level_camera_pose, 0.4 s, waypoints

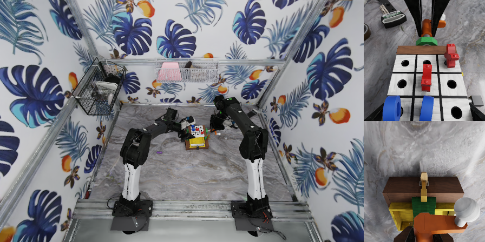R 192 781 562, -27 96 -1, 7 0 -100, 17. L 67 789 553, 87 49 7, 7 0 -100, 79. Camera 907, 0 78 63, 100 0 0
R548695391473596499507500400017 L517697388587549507507500400079

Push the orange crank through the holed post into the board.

R546695390473596499507501400003 L517697388587550507507500400066
